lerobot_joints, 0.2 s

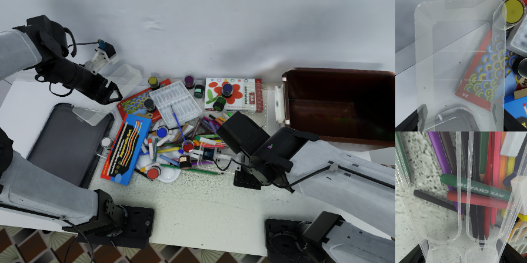R joints 46 79 37 -40 9 -38, 174 -94 34, 21 0 -98, 97 -11 21, 81. L joints 20 102 70 -47 15 47, 352 322 76, 26 -18 -95, -49 -87 3, 78. Camera 50 2 557, 36 8 -93, 8 -100 -5
{"right_j1.pos": 46.3, "right_j2.pos": 78.5, "right_j3.pos": 37.1, "right_j4.pos": -40.4, "right_j5.pos": 9.0, "right_j6.pos": -38.2, "right_grip.pos": 85, "left_j1.pos": 20.1, "left_j2.pos": 102.2, "left_j3.pos": 69.9, "left_j4.pos": -47.0, "left_j5.pos": 14.9, "left_j6.pos": 47.3, "left_grip.pos": 83}

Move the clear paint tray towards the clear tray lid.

{"right_j1.pos": 44.8, "right_j2.pos": 76.4, "right_j3.pos": 33.7, "right_j4.pos": -39.6, "right_j5.pos": 8.3, "right_j6.pos": -39.8, "right_grip.pos": 77, "left_j1.pos": 15.1, "left_j2.pos": 89.0, "left_j3.pos": 60.8, "left_j4.pos": -50.5, "left_j5.pos": 13.6, "left_j6.pos": 42.2, "left_grip.pos": 72}
